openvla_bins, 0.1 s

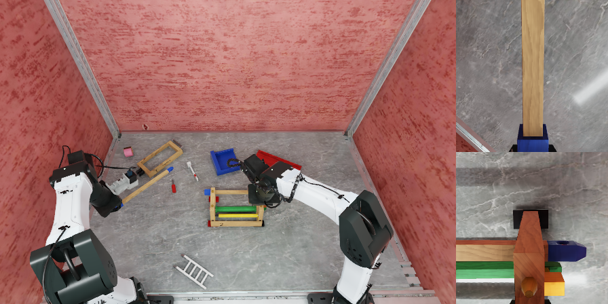R 116 173 878, -2 42 91, 100 -1 3, 16. L -368 177 793, 5 48 88, 73 58 -36, 17. Camera 885, 1 -64 -77

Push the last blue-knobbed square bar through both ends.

128 128 128 128 128 128 0 131 128 129 127 137 138 0
